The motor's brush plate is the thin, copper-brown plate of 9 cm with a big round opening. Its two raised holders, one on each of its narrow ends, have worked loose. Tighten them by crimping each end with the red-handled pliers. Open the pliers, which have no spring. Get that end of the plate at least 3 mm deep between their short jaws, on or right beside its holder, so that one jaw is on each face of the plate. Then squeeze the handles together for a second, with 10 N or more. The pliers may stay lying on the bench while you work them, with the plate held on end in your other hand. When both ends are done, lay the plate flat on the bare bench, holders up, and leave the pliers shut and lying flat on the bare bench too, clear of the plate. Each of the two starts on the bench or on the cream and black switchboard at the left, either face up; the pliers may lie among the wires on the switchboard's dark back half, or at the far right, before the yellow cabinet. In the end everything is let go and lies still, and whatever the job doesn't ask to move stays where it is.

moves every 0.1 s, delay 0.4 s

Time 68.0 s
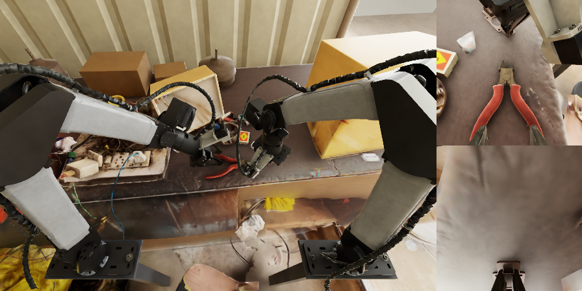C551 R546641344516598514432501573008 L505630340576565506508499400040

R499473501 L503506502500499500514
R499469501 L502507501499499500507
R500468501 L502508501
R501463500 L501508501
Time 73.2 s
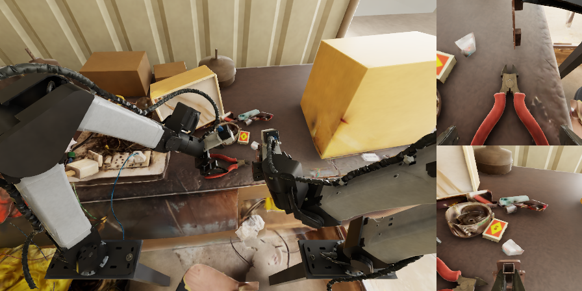C551 R535620342490529595599489513008 L508634342577563506510498400092

R502494502506504509493
R503490502506504509493
R503488502506503509493
R503488502505503508493
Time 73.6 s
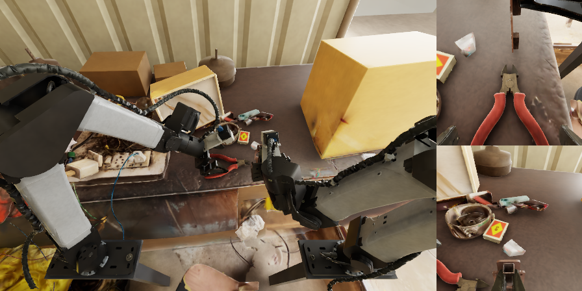C551 R534621343490528596599491513008 L508634342577563506510498400092

R503489502505503508493
R503488502504503508493
R503488502504503508493
R503489502504503507493
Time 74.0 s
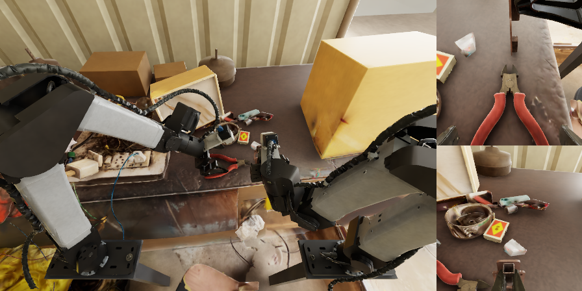C551 R534622343491526596599492512008 L508634342577563506510498400092

R503490502504503506493
R502491501503502504493
R501494501502501502493
R501497500
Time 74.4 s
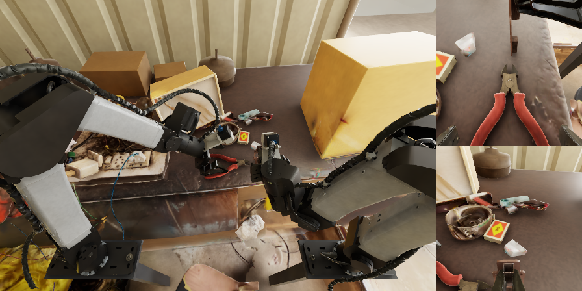C551 R534622343491525596599494511008 L508634342577563506510498400092

hold
hold
hold
hold
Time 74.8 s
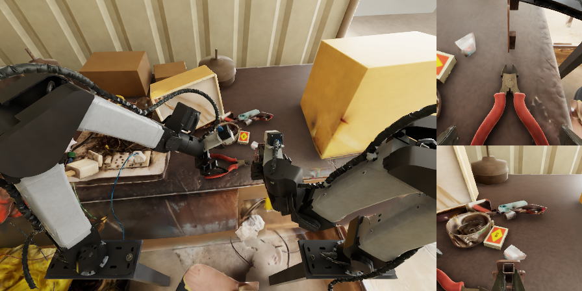C551 R535619343492522597600498509008 L508634342577563506510498400092

hold
hold
R497505499 L501506499
R494510499 L502513499
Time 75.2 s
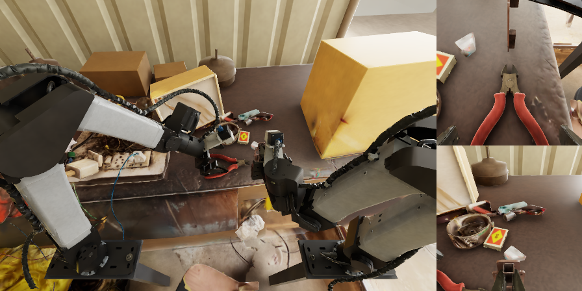C551 R535619343492522597600499509008 L508634342577563506510498400092

R492514498499500498493 L502516499
R490515498 L502517501
R491508499501500499493 L502511502
R493505501 L503508504
R495504500 L503508504
R495504500 L503509503
R495505500 L502508502
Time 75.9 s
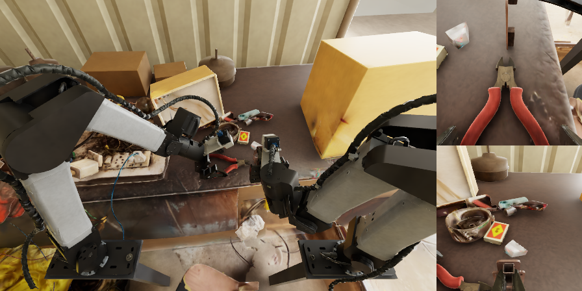C551 R534622342492522597600496509008 L508638340577564505509497400092

R495505500 L502505502
R494504500 L502503502
R494504499 L502503501
R494504499 L501503501
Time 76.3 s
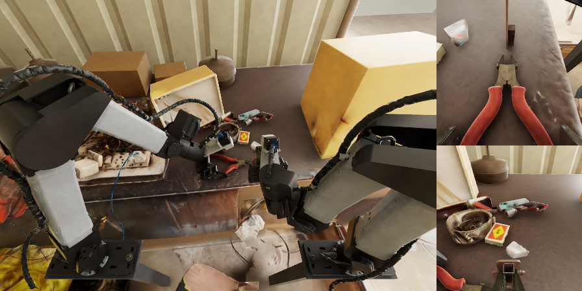C551 R534622343493521598600497508008 L508640341577563506509498400092

R494504499 L501504501
R494504499 L501503501
R495504499 L501502501
R498504500
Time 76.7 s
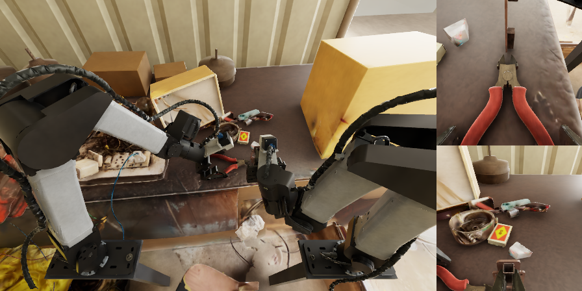C551 R532622343492521598600497508008 L508640341577563506509498400092

R500504500
R501504500
R501504500
R501504500
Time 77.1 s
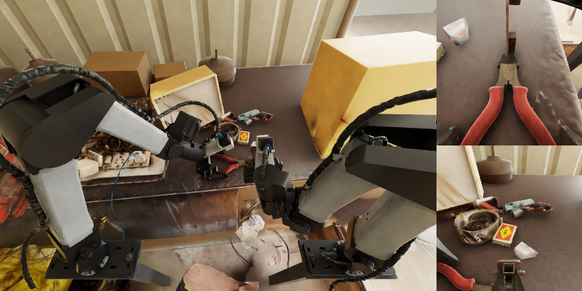C551 R530622342491521597599497510008 L509641341577563506509499400092

R501504500
R501504499
R501503499
R501503499
R501503499
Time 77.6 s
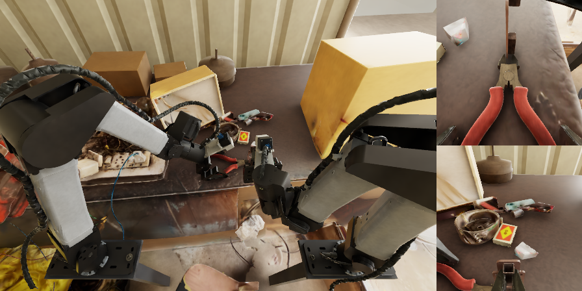C551 R530622343492521597600497509008 L509641341577563506509499400092

R501503499
R500503499
R500503499
R500502500499500499504 L500500500500500500494
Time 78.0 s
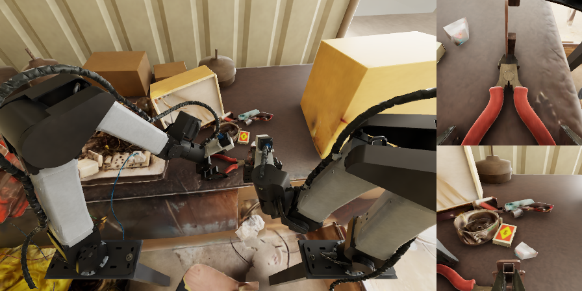C551 R530622343492521598600497509008 L509641341577563506509499400092

R500501500500500500500 L500500500500500500494
L500500500500500500488
L500500500500500500488
L500500500500500500488
L500500499500500500488
R499500500 L500500499500500500488
R499499500 L500500499500501500488
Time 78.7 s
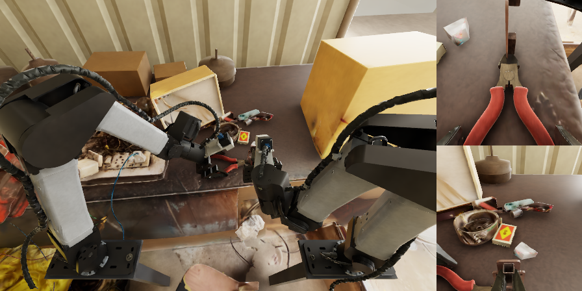C551 R530622343493521598600497508009 L509641341577563507510499400081

L500500499500501500488
L500500499500500500494
L500500499500500500494
L500500499500500500494
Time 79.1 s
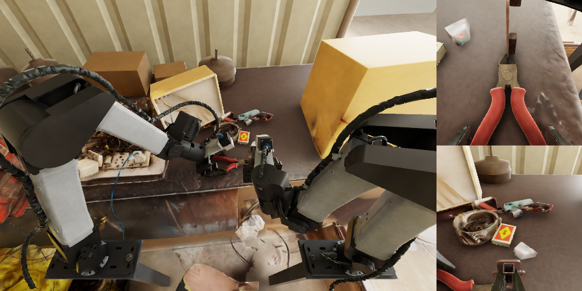C551 R530622343493521598600497508008 L509641342577563507510499400069

L500500499500500500504
hold
hold
hold
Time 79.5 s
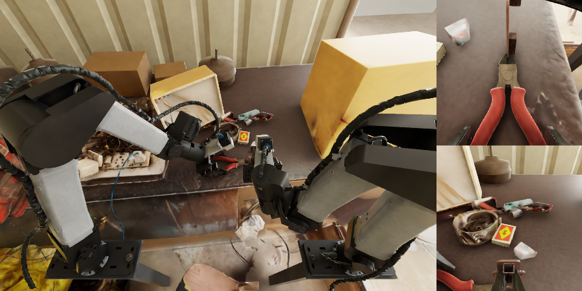C551 R530622343493521598600497508008 L509641342578563507510499400068

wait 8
R500499500501500501490 L500500500500500500514
L501500500500500500514
R504495501 L501500501500500500510
R508490501 L499500503
R512485501 L498500504
R514481502 L498500504
R515478504 L498500504
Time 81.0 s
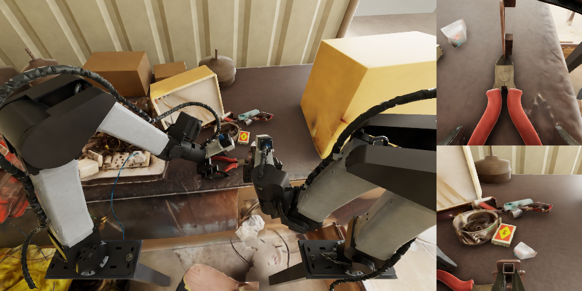C551 R530622343493521598600497508008 L509641341578563506509499400081

R515479504 L499500503
R514481504501502501493 L499500502500500500469
R514482504499502501493 L500500502500500500469
R513484504496502501493 L500500502500500500482
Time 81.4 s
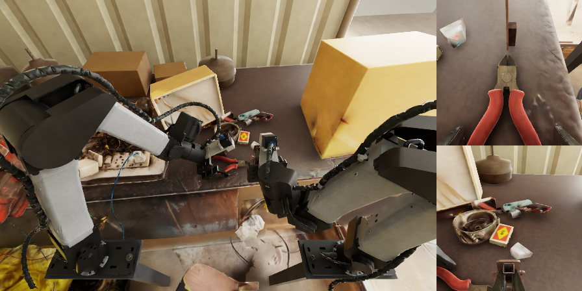C551 R532619342491522597599497510008 L509641341578563506509499400081

R513485504494502501493 L500499502500500500487
R511485505490503501493 L500499502500500500487
R509485505487503502493 L500500502500500500487
R511483506482503502493 L500500502500500500525
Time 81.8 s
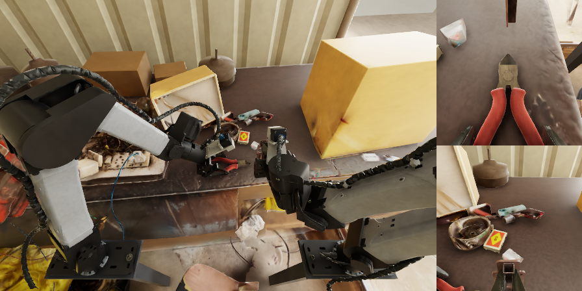C551 R537614343491523597599497510008 L509641341578563506509499400063

R514485506478503502493 L500499502500500500525
R518487507474503502493 L500500501500500500518
R519490507472503501493
R521496508471502501493 L500493500
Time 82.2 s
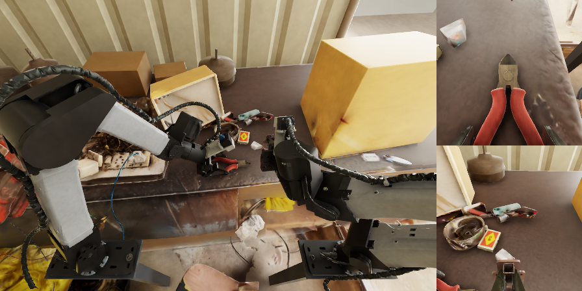C551 R540609344492533594600498509008 L509641341577563506509498400066

R521501509470501501493 L500487500
R521511509470499502493 L500480500
R519514509471498502493 L500474500
R516517509473496502493 L500464500
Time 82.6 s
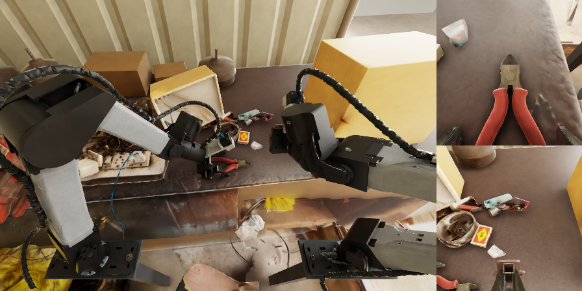C551 R546603348495554584600501505008 L509641341577563506509498400087

R514516511474496502493 L502456501503500498500
R514517512475495502493 L502451501503500498500
R514517512476495501493 L501450501502500498500
R515519511476495501493 L500464499
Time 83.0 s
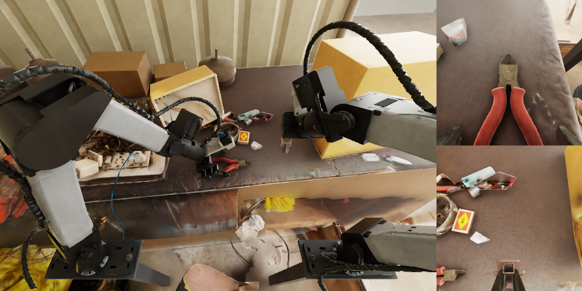C551 R555607352498579562600502501008 L509639341576564505509496401087

R515521510476494500493 L499479497
R516524510476494499493 L498490496
R517526509476494498493 L498492497
R516526507477494498493 L500490499
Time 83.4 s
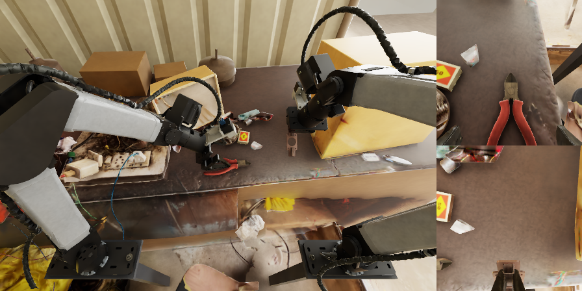C551 R560614355496593535600504501008 L510626342577563506509498400087

R515524504480495498493 L500489500
R513519503483495498493 L501489500503500498500
R510516501486496497493 L501491501503500498500
R507513502489496497493 L501495500
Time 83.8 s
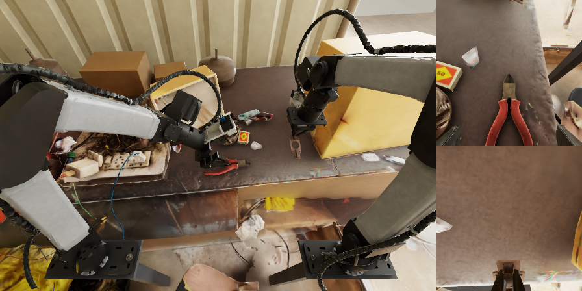C551 R565624359497600509600503503008 L509625341577564505509497401087

R507511501491497497493
R507510501493497497493
R507509502494498497493
R508509503494498497493
